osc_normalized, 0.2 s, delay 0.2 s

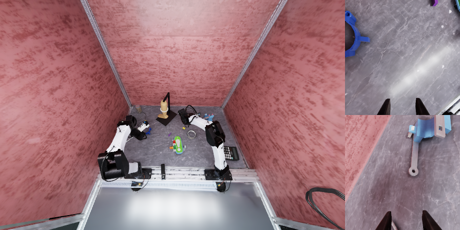R 478 -152 106, 62 -50 -60, -78 -43 -45, 35. L 243 281 142, 17 -36 -92, -56 -80 21, 29. Camera -130 52 873, 64 0 -77, 1 -100 1

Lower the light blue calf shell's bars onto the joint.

[-0.035, -0.139, -0.031, -0.003, -0.081, -0.084, 0.24, 0.000, 0.000, 0.000, 0.000, 0.000, 0.000, 0.36]
